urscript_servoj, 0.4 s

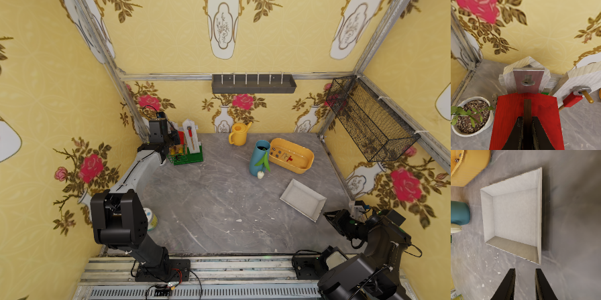R joints -56 53 30 -58 -41 -6, 168 -364 88, 60 26 -75, -52 -59 -62, 20. L joints 0 97 80 -14 -6 -9, 511 317 241, 85 9 -52, 15 -99 8, 8. Camera -59 61 802, 64 0 -77, -1 -100 -1
servoj([-0.9821, 0.9281, 0.5267, -1.0135, -0.7089, -0.1085]) # right
rq_move(198) # right
servoj([-0.0077, 1.6933, 1.3964, -0.2468, -0.0961, -0.1490]) # left
rq_move(232) # left

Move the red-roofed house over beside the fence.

rq_move(195) # right
servoj([-0.0093, 1.7373, 1.3975, -0.2738, -0.0998, -0.1503]) # left
rq_move(255) # left
